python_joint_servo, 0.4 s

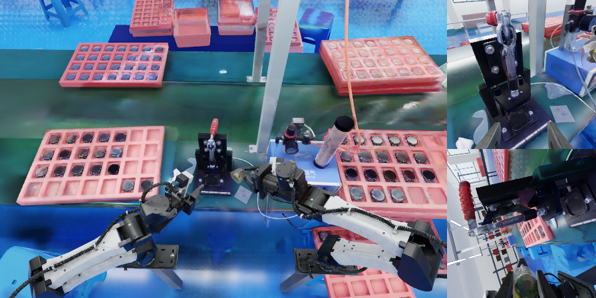R joints 52 60 37 2 -2 99, 220 -19 226, 55 76 -36, -35 -19 -92, 22. L joints -56 20 14 -7 -23 -2, 190 141 201, 82 -54 -20, -56 -83 -4, 46. Camera -196 35 978, 56 2 -83, 3 -100 0
right.servo_j([0.909, 1.052, 0.651, 0.033, -0.034, 1.731])
right.gripper.move(0.022)
left.servo_j([-0.981, 0.348, 0.249, -0.119, -0.394, -0.040])
left.gripper.move(0.046)

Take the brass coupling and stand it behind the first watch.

right.gripper.move(0.019)
left.servo_j([-1.399, 0.845, 0.242, 0.658, -0.745, -0.002])
left.gripper.move(0.044)
